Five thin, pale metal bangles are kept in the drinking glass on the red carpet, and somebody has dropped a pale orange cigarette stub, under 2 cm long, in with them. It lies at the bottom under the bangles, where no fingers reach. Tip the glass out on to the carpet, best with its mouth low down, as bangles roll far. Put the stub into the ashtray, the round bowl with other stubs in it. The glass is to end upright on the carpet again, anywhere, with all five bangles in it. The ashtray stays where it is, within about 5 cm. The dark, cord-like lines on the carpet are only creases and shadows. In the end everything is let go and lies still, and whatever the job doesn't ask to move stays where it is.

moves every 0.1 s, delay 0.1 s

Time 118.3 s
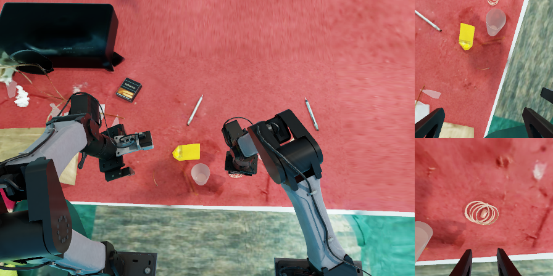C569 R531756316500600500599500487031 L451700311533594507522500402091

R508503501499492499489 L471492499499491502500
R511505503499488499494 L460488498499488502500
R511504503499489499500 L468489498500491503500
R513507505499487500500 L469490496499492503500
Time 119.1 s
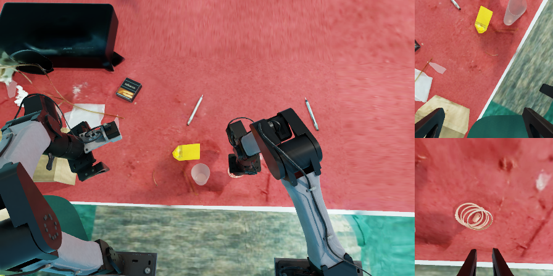C569 R535761316502600497600499507020 L429693312530594516546501411091

R505509510502493501500 L476497492496494504500
R504509509503496501500 L477498492496494504500
R505508507502497501500 L478499493496495504500
R505507508503498501500 L482501494496496504500
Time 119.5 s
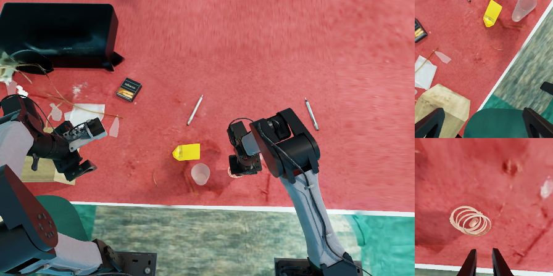C569 R536764316502600496599499512020 L423691311527594518552501415091

R504505510503498501500 L485502494496497504500
R504504511503499501500 L487504494495497504500
R504504511503499501500 L487504494495498504500
R504504510503499501500 L487504494495497503500
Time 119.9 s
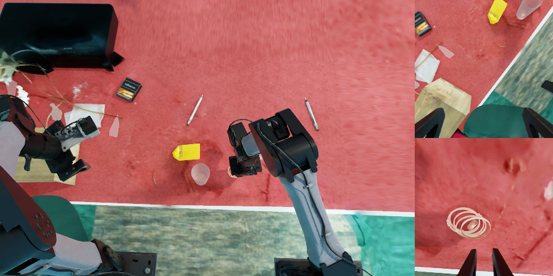C569 R536765316502600496599499512020 L419690311526595519555502416091

R505505509503499501500 L486505494495497503500
R504504509503499501500 L489506494495498503500
R504503509503499501500 L493508494495499502500
R504501510503499501500 L495509494495500502500
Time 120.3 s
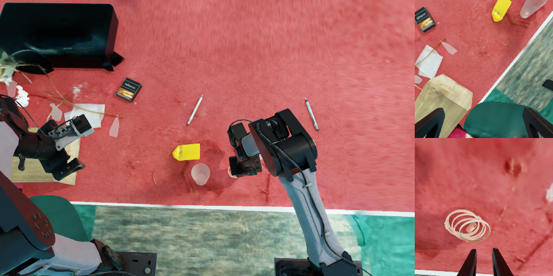C569 R536766316502600496599499513020 L417688311524595520557502418091

R504500510503499501500 L496509494495500502500
R504500509503499501500 L496509494495500502500
R504501508503500501500 L496509495495500502500
R504501508503500501500 L496509495495500502500
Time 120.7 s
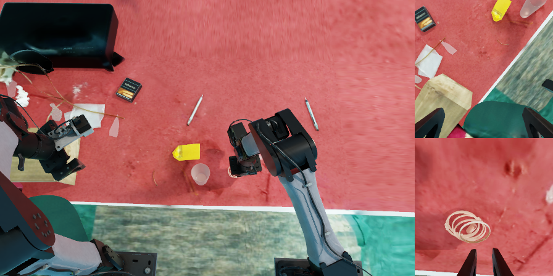C569 R536766317502600496599499513020 L417688310525595519557502418091

R504501508503500501500 L496509495495500502500
R504501508503500501500 L496510495495500502500
R504501507 L496510495495500502500
R504501506 L496509496496500502500
R502501503 L497507496497500502500
L497507496497500502500
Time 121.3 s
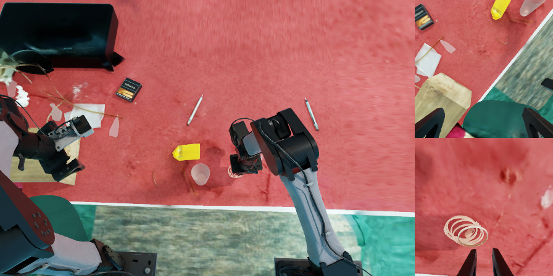C569 R536766318501600499599499512020 L417689310524595518557501418091

L497507497497500502500
L497507497497500501500
L497507497497500501500
L498507497497500501500
L498507497497500501500
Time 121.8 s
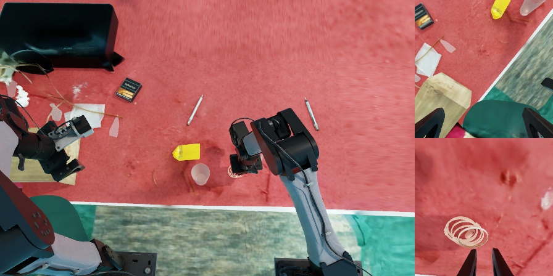C569 R536767319501600499599499513020 L416689310524595518557501418091

R502500499 L498507497497500501500
R502500499 L498507497497500501500
R502500498 L498507497497500501500
R502500498 L498506497497500501500
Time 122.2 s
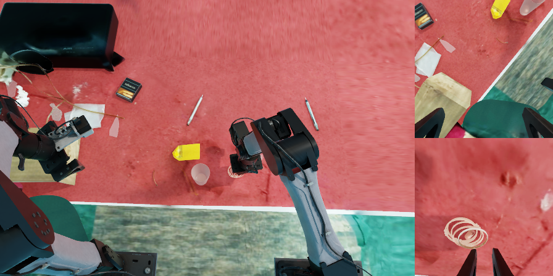C569 R536767319501600500599499513020 L416689310524596517557501418091

R501500498 L498504498
R501500498 L499502499
R501500498
R502500498
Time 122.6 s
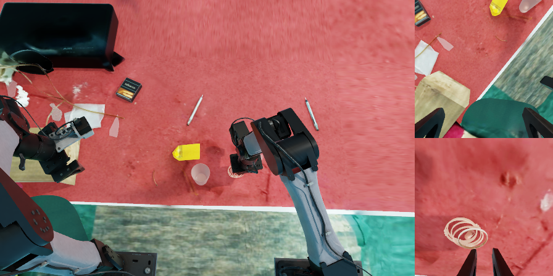C569 R536767319501600500599499513020 L416690309523596516557500418091

R503503499
R504505500
R504507501
R504508503
R502505506
R500505508
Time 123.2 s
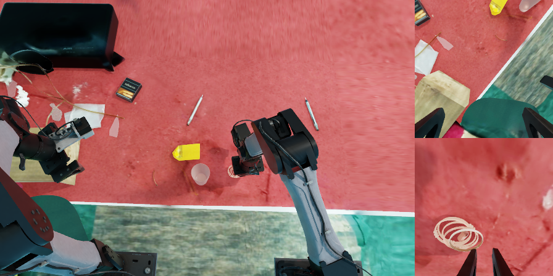C569 R538769318501600498599499513020 L416691309523596515557499418091

R499505508
R498507507
R498507506
R499508505
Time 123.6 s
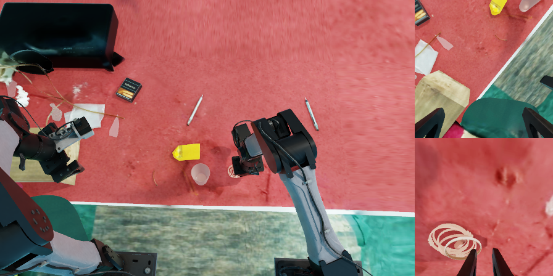C569 R539772318501600498599499513020 L416691309523596515557499418091

R498507505
R498507506
R498507506
R500500500500500500500
